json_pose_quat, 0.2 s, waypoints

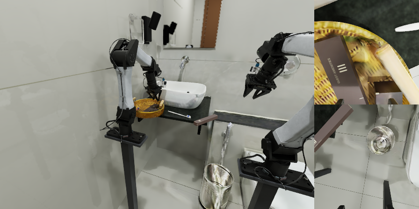R 228 -230 225, 37 22 -90, 17 -97 -17, 39. L 334 286 103, 23 -11 -97, -43 -90 0, 43. Camera -502 -73 429, 86 36 -38, 39 -92 0
{"right": {"position": [0.228, -0.230, 0.225], "rotation": [0.100, -0.973, -0.068, -0.197], "gripper": 0.039}, "left": {"position": [0.334, 0.286, 0.103], "rotation": [0.029, 0.968, -0.216, 0.125], "gripper": 0.043}}

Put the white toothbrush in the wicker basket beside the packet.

{"right": {"rotation": [0.101, -0.973, -0.068, -0.197], "gripper": 0.040}, "left": {"position": [0.336, 0.262, 0.116], "rotation": [0.039, 0.935, -0.333, 0.112], "gripper": 0.038}}
